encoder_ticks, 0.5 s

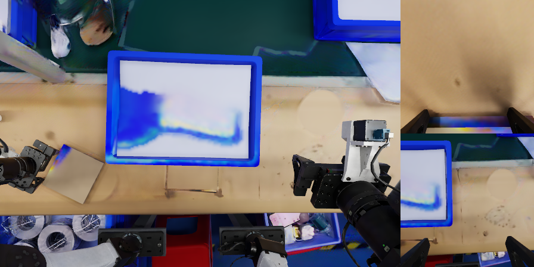R joints -14 76 99 -84 -5 -11, 273 -241 314, 48 -2 -88, -3 -100 1, 95. L joints 47 115 77 -53 0 -17, 244 452 15, -2 -2 -100, 90 -45 -1, 95. Camera 302 4 723, 6 -4 -100, 0 -100 4
1893,2917,3170,1091,1991,1923,95,2581,3361,2926,1441,2047,1856,95

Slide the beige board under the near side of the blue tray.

1893,2917,3170,1091,1991,1923,95,2550,3194,2725,1502,2051,1719,95
